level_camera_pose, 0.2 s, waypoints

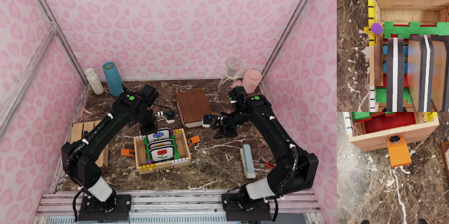R 192 742 384, -47 88 -1, -1 0 100, 43. L -74 732 393, 27 96 5, 19 0 -98, 12. Camera 940, -2 83 55, 100 2 0
R548685346453588499499500600043 L482683348527596505519500402012

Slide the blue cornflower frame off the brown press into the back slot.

R548685346453588499499500600044 L482683348528596505518500402000
